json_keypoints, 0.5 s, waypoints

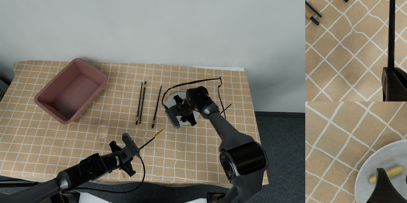R 355 -162 69, 3 12 -99, 86 50 8, 31. L 179 46 90, 29 -39 -87, -80 -60 1, 5. Camera 66 -38 874, 41 0 -91, 0 -100 0
{"right": {"points": [351.5, -176.0, 188.6, 332.9, -174.3, 67.4, 376.3, -148.8, 71.6]}, "left": {"points": [144.7, 92.7, 194.9, 169.3, 38.4, 90.0, 189.1, 53.3, 89.9]}}

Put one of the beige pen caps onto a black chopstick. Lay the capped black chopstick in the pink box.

{"right": {"points": [426.4, -242.2, 174.7, 399.8, -252.4, 55.4, 445.2, -230.9, 54.0]}, "left": {"points": [171.6, 159.8, 245.4, 203.9, 99.8, 146.1, 220.0, 111.7, 146.2]}}
